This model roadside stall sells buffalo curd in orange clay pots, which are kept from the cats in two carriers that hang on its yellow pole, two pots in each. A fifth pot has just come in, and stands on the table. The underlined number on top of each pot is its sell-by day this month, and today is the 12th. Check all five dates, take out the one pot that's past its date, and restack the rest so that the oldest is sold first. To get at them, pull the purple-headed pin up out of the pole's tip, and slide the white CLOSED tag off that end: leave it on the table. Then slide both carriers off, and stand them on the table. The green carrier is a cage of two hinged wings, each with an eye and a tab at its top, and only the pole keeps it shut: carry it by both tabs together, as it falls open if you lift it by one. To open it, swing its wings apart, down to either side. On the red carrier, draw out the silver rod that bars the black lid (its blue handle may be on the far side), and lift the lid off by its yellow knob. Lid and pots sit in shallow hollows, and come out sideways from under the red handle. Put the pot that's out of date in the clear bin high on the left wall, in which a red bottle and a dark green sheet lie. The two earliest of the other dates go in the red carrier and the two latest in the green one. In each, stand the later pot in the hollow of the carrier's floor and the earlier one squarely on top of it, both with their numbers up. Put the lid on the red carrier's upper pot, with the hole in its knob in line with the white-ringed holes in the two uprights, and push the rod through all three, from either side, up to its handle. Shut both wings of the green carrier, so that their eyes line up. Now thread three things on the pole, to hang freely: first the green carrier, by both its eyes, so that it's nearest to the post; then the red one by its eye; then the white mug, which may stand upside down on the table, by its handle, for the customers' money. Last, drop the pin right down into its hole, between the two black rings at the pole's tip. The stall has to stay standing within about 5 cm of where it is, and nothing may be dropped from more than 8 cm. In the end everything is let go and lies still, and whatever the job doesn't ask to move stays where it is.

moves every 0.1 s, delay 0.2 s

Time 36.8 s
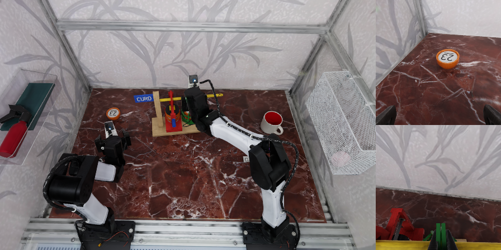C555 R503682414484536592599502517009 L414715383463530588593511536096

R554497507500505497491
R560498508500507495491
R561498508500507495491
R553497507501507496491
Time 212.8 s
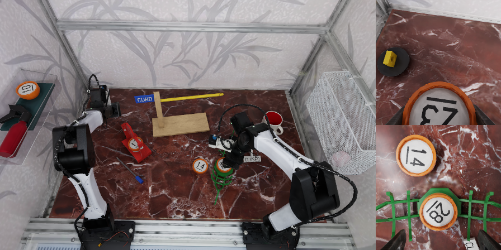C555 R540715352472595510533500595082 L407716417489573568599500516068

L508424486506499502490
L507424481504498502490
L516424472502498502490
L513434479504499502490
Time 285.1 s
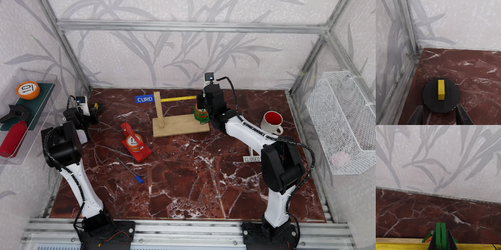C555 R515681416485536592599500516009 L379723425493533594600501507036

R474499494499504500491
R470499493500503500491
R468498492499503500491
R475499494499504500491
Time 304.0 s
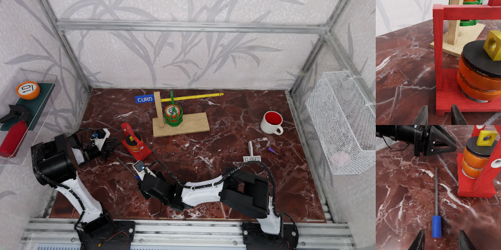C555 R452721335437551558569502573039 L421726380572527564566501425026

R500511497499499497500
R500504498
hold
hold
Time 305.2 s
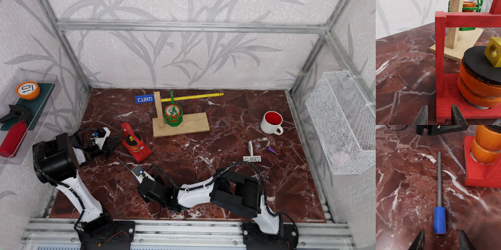C555 R450732333439557555567499575039 L424725382574524563565500424026

R489495509502500505500 L509502512499496502500
R490496510502501505500 L510503511499497502500
R492499511501501504500 L510503510500497502500
R493497510501501503500 L506503508500497501500
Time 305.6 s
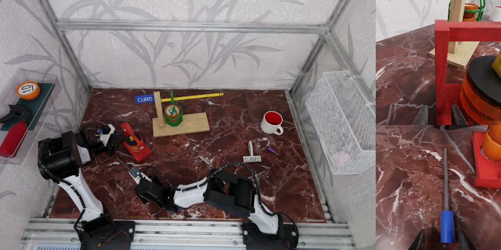C555 R447734333438557554565499576039 L427725385574524563565500424026

R494497510501501504500 L502503506499497501500
R493498510501501504500 L501502504499497501500
R493501510501501504500 L501502503500497502500
R494502510501501503500 L501502503500497502500
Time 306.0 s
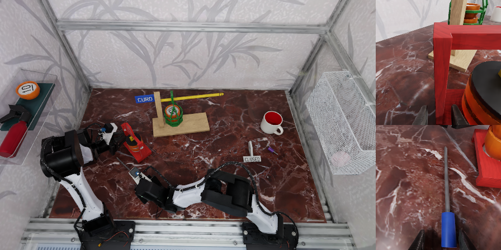C555 R446736334438557554565499576039 L428725387574524563565499424026

R494498509501501503500 L502502502500498502473
R495496509501501503500 L502502501499498501473
R496497508 L501501500500499501491
R497497508 L500501500500499501493
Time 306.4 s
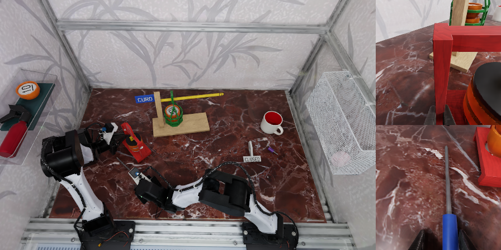C555 R446737334438556554566500576039 L429725387573525564566500425008

R497497508 L500501500500499501492
R497496507 L500501501500499501492
R498497505
R498497502
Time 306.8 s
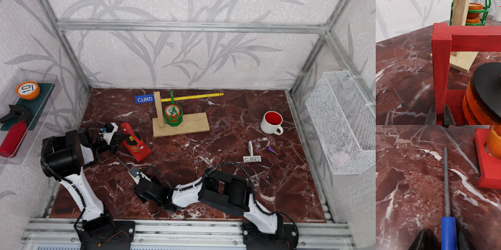C555 R445737336437555555566500575039 L429725387572525565567500425008

R498498500
R499499499
hold
hold
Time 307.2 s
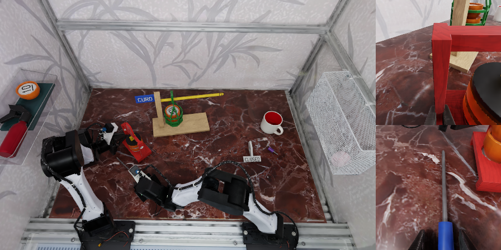C555 R445736337437554555566501575039 L429725387572525565567500426008

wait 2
R500500499500500500468
R500500499500500500468
R500500499500500500483
R501500500500500500492
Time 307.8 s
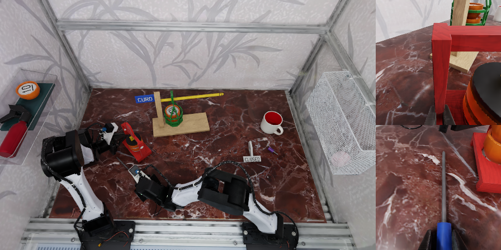C555 R445736337437554555566501575015 L429725387572525565567500426008

R501500500500500500492
R501500500500500500492
R507494495
R513488490
R524483482
R533478476
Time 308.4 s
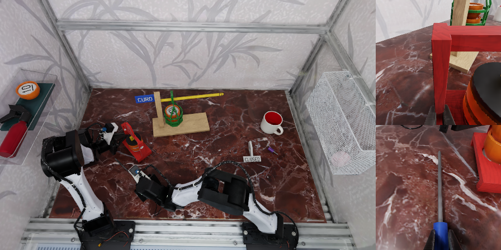C555 R446736336436554555566501575015 L429725387572525565567500426008

R532474474
R536460476501503502490
R542447479501505503490
R548437482502506504490
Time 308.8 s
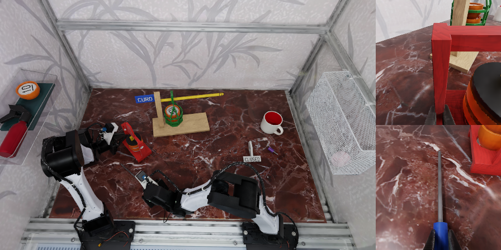C555 R456733328437557554564499577015 L429725387572525565567500426008

R550432483502507504490
R547449496502508503490
R544470506501508500490
R540489513500508498490
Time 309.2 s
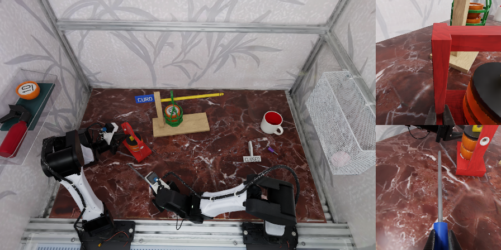C555 R468712321435551556566501575015 L429725387572525565567500426008

R535497513500507496490
R526499516500506498490
R517498515501505501490
R511500514501504501490
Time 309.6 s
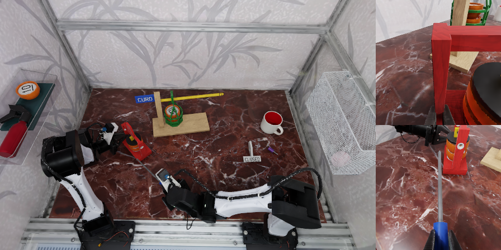C555 R477711324439553559570500572015 L429725387572525565567500426008

R508499512501503502490
R505498510501502503490
R504500509
R504503508
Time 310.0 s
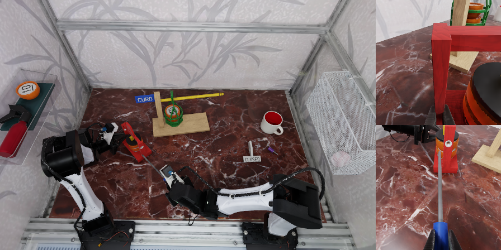C555 R479712328441553562572500569015 L429725387572525565567500426008

R504504508
R504504506
R503502503
R502500501
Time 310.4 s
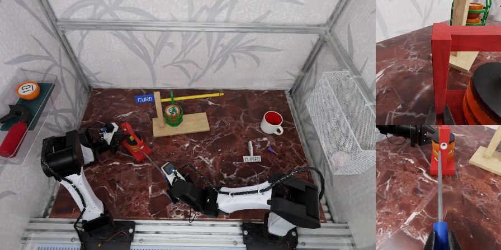C555 R480713330441552562573500569015 L429725387572525565567500426008

R502500501
R503500501
R503500501
R503501501
